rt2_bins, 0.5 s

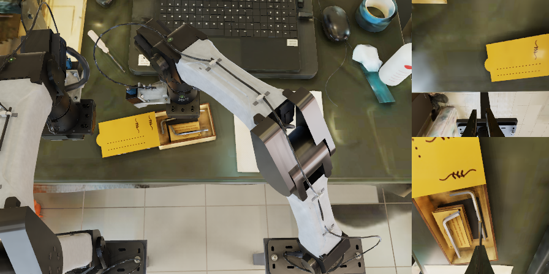R 316 44 41, -1 -1 -100, 100 0 -1, 2. L 240 251 104, -1 0 -100, 1 -100 0, 12. Camera -7 23 823, 31 -3 -95, -2 -100 3

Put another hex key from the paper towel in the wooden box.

0 128 126 124 129 128 137 255 128 128 128 128 128 128 224
